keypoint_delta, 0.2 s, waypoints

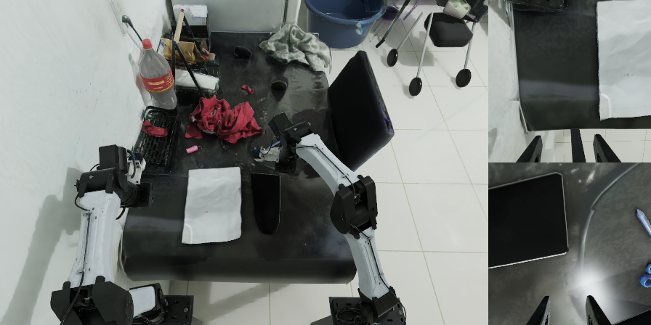R 127 874 540, -4 98 20, 20 -19 96, 34. L -306 768 365, 2 95 30, 100 -1 -2, 49. Camera 976, -1 84 54, 100 1 0

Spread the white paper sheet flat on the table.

R547448463492502497522493519 L500500500505500500496500500
